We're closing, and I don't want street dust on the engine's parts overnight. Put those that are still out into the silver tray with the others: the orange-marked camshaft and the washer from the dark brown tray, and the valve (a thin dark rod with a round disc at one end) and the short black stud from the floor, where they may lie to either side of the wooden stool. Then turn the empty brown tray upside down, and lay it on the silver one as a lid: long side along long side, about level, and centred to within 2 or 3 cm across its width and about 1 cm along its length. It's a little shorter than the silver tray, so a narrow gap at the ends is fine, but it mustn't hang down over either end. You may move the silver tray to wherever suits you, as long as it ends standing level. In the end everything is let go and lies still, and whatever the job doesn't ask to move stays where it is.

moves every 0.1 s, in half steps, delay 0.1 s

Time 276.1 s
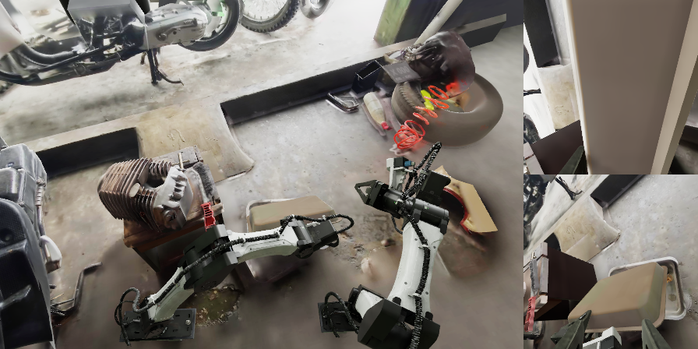C555 R571678367455555570581558508045 L523729363487568572513573433041

L498574566566502528490
L494570554565498524490
L494562534563496518490
L491558515561494514490
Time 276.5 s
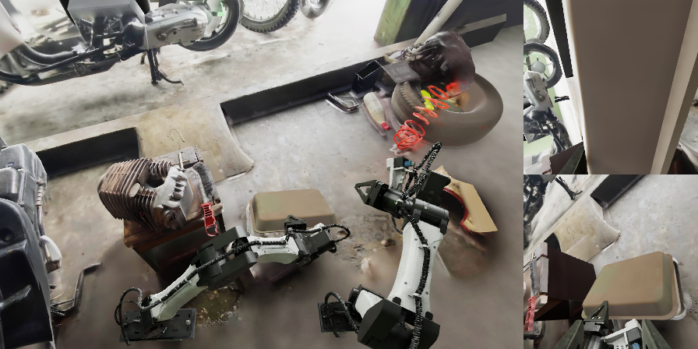C555 R571678367455555570581558508045 L526742371488548587500587451041

L480554505557492510490
L474552496554490508490
L467550484550488505490
L461548477546486503490
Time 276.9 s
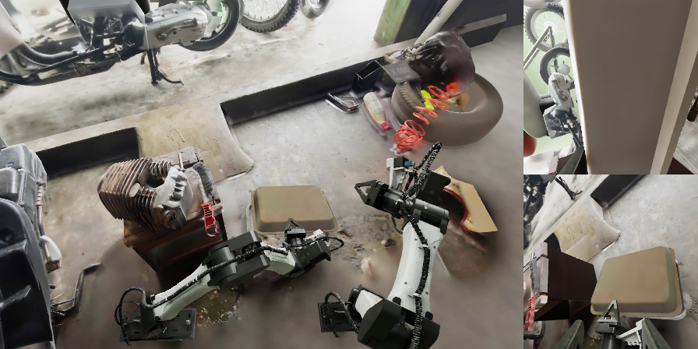C555 R571678367455555570581558508045 L527751372490534594495594466041

L454546469542486499490
L448546462538486497490
L443546454534486496490
L439546450530486494490
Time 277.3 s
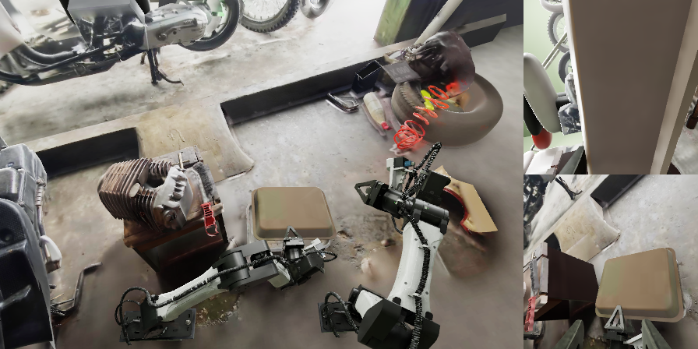C555 R571678367455555570581558508045 L526758368492520598493598479041

L439548450526488494490
L437552452522488493490
L447550460519488489490
L456546469517488485490
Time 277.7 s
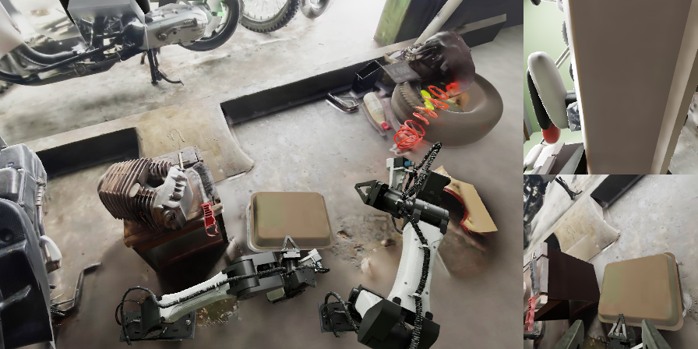C555 R571678367455555570581558508045 L524765362494511599493599489041

L461546479513488485490
L467544486511488487490
L465536488509488489490
L463536485507490492490
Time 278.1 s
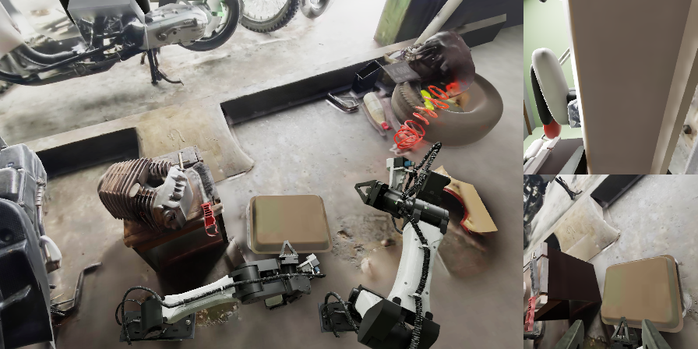C555 R571678367455555570581558508045 L524770361493507600496600493041

L461538485504490494490
L461538485504492494490
L463536485504492494490
L472526492502496496490
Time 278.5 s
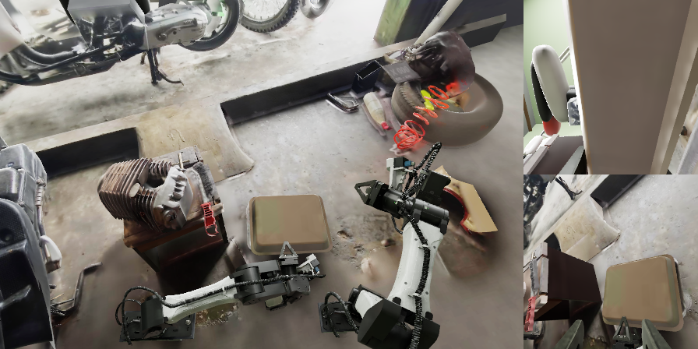C555 R571678367455555570581558508045 L523771361492505600498600494041

L484514497500500498490
L486512497
L484512497
L484512497
L484512497
L484512495
L484512495
L484512495
L484512497
L484512497
L484512497
L484512495
L484512495
L484512495
L488518493500500500490
L491526489500500504490
L489532487500498506490
L485540485499496508490
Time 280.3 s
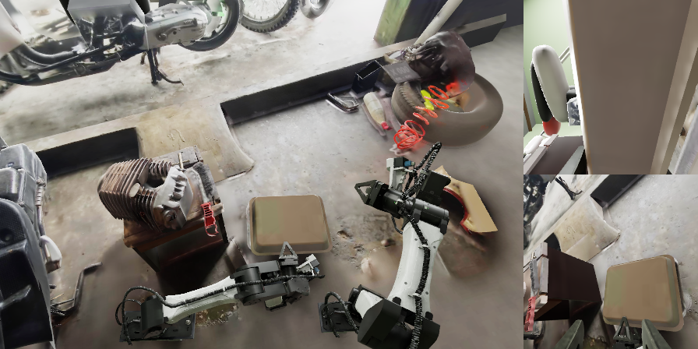C555 R571678367455555570581558508045 L523772361493505600498600494041

L485536485499496508490
L485532485499496508490
L487526489499494508490
L492512495500496502490
